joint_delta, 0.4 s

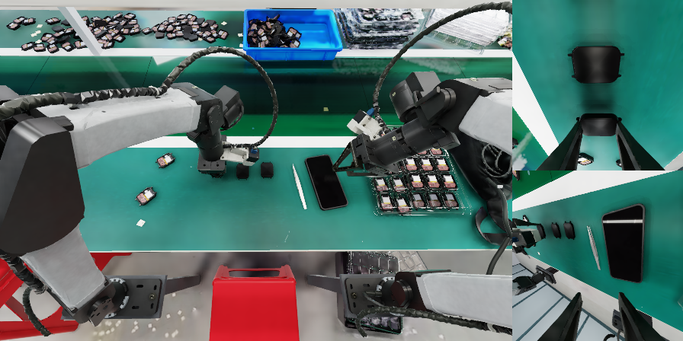R joints 3 90 64 -64 -30 4, 263 -212 124, -2 50 -87, -1 -87 -50, 47. L joints -34 118 84 -57 0 56, 313 101 33, -2 2 -100, -100 0 2, 44. Camera 57 -2 562, 42 -1 -91, 0 -100 1

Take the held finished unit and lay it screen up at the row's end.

R500500500500500500501 L500511488527500500456
